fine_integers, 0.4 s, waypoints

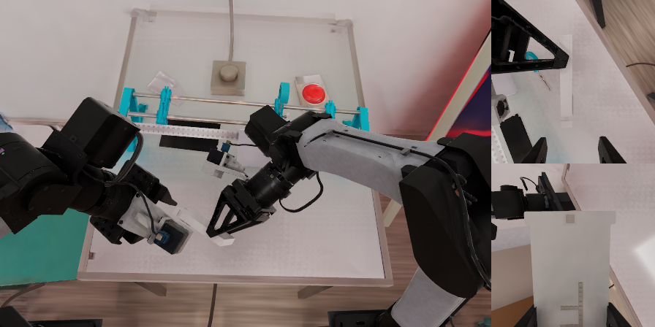R 173 -7 102, -53 72 -45, 25 -37 -89, 54. L 183 83 160, 5 -48 -88, -78 53 -33, 44. Camera 11 -17 701, 43 -6 -90, -3 -100 5
17275,-744,10198,-19619,-6200,4107,5447,18332,8283,15986,12710,-25917,6946,4440

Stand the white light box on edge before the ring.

16764,67,11247,-18932,-6082,4459,4464,18343,8280,16030,12727,-25919,6988,4434
